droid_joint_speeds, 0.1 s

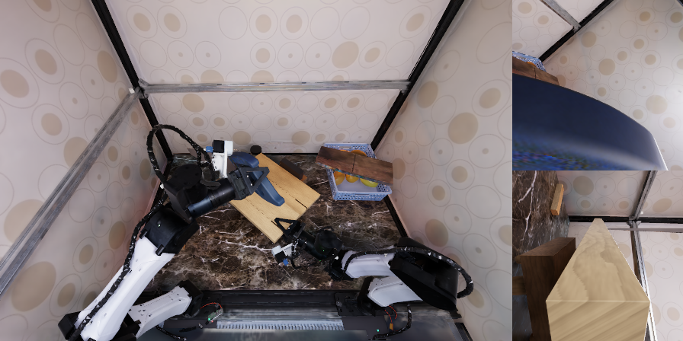R joints 52 82 16 66 1 -91, 231 -5 180, 62 79 -1, 0 1 100, 19. L joints -39 58 78 -20 21 -52, 217 61 484, 52 -86 -1, -52 -33 79, 28. Camera -121 74 891, 65 0 -76, -1 -100 -1

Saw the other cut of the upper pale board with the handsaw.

[-0.51, -0.58, -0.26, -0.26, -0.59, 0.01, 1.00, 0.00, 0.00, 0.00, 0.00, 0.00, 0.00, 1.00]
